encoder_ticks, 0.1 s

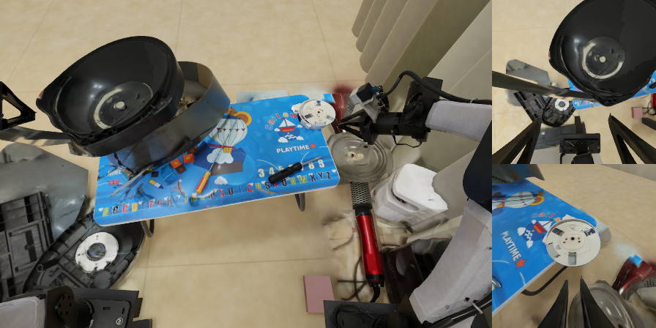R joints -13 131 87 -23 -52 -60, 499 -287 25, 42 72 -56, 86 -51 -2, 14. L joints 13 78 99 -84 7 11, 277 354 304, 48 -1 -88, 1 -100 1, 92. Camera 60 -29 587, 47 2 -88, 4 -100 0
1902,3538,3037,1786,1459,1365,14,2197,2931,3172,1091,2129,2171,92

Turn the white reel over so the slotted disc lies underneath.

1904,3554,3074,1754,1431,1339,14,2197,2931,3172,1091,2129,2171,92
